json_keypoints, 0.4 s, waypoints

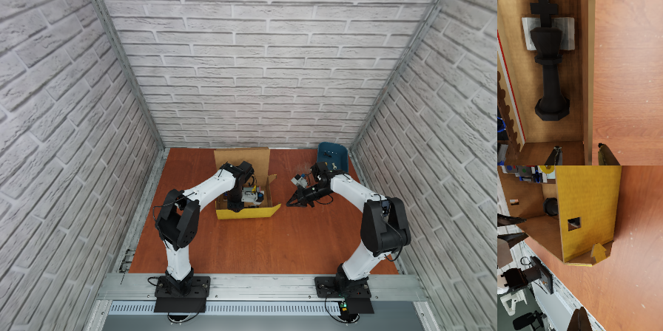R 293 -118 131, -8 76 -64, 1 -64 -77, 0. L 291 107 99, 0 -3 -100, -100 -3 0, 26. Camera -124 64 901, 63 -1 -78, 0 -100 1
{"right": {"points": [302.3, -209.2, 208.5, 292.9, -111.3, 139.1, 293.1, -124.1, 123.8]}, "left": {"points": [290.4, 111.0, 219.4, 267.7, 106.6, 99.5, 313.6, 108.2, 99.5]}}

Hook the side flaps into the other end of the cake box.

{"right": {"points": [306.2, -210.8, 212.1, 301.6, -113.3, 141.6, 302.2, -126.3, 126.4]}, "left": {"points": [287.7, 115.3, 215.3, 264.0, 113.9, 95.4, 309.8, 115.8, 95.1]}}
